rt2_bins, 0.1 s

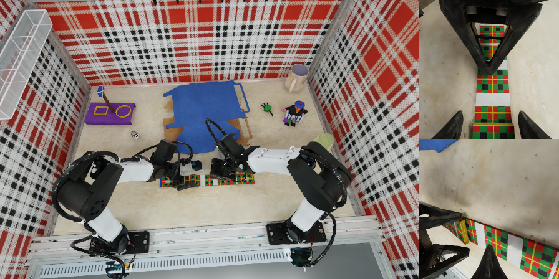R 227 -23 31, 6 56 -82, -7 -82 -57, 0. L 225 39 25, -1 -74 -67, -100 1 0, 64. Camera -111 3 874, 51 -3 -86, -6 -100 0

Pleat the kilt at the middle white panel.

0 127 127 127 127 129 128 255 128 128 127 128 128 128 78
